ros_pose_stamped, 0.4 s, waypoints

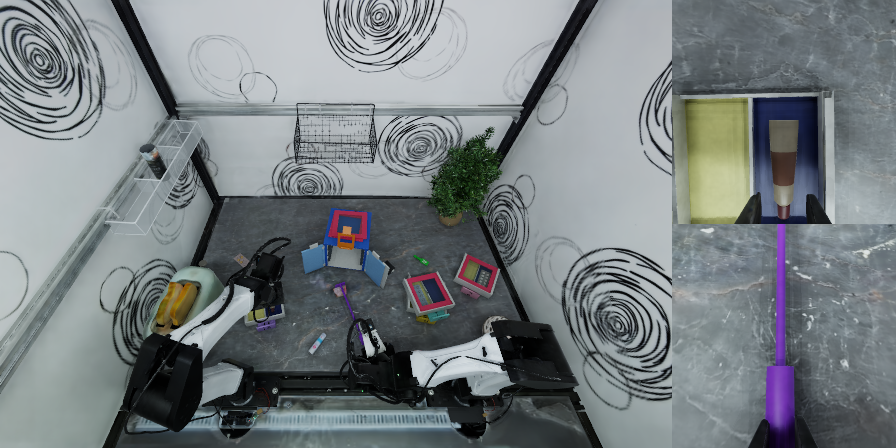R 108 -43 31, 60 22 -77, 34 -94 -1, 16. L 254 262 63, 32 10 -94, 26 -97 -1, 25. Camera -126 52 888, 64 0 -77, 0 -100 1
right_pose: {position: {x: 0.1076, y: -0.0433, z: 0.0309}, orientation: {x: -0.926, y: -0.161, z: -0.336, w: 0.061}}
right_gripper: {position: 0.0157}
left_pose: {position: {x: 0.2538, y: 0.2617, z: 0.0633}, orientation: {x: -0.977, y: -0.128, z: -0.169, w: 0.027}}
left_gripper: {position: 0.0249}

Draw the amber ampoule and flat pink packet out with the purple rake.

right_pose: {position: {x: 0.1002, y: -0.0490, z: 0.0280}, orientation: {x: -0.927, y: -0.175, z: -0.327, w: 0.064}}
right_gripper: {position: 0.0000}
left_pose: {position: {x: 0.2536, y: 0.2618, z: 0.0632}, orientation: {x: -0.977, y: -0.128, z: -0.169, w: 0.027}}
left_gripper: {position: 0.0245}
